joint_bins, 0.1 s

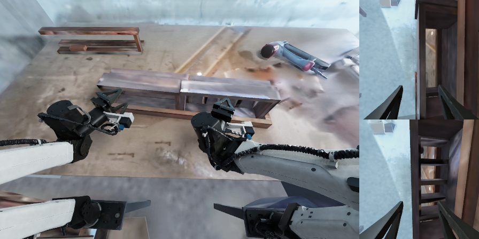R joints 49 99 44 25 70 116, 359 -140 159, 90 -40 -17, -17 2 -99, 66. L joints 6 85 23 53 36 92, 380 249 171, 85 -50 -13, -14 1 -99, 67. Camera 64 11 570, 50 3 -87, 4 -100 -1

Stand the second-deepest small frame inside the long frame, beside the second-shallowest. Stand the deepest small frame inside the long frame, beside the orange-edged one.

128 128 128 128 128 128 182 128 128 128 128 128 128 182
